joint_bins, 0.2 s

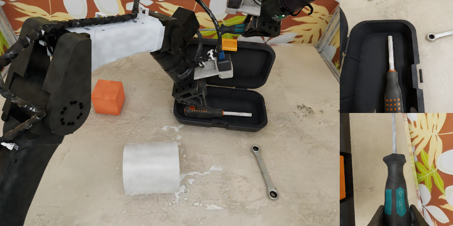R joints 5 127 122 -50 -18 -74, 557 -201 185, 52 35 -78, 86 -18 48, 32. L joints -35 137 120 -53 29 60, 395 -73 76, -5 -56 -83, -99 15 -5, 43. Camera -53 28 542, 65 -2 -76, -2 -100 1

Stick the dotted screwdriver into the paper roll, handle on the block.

128 128 128 127 128 128 59 128 128 127 129 128 127 116
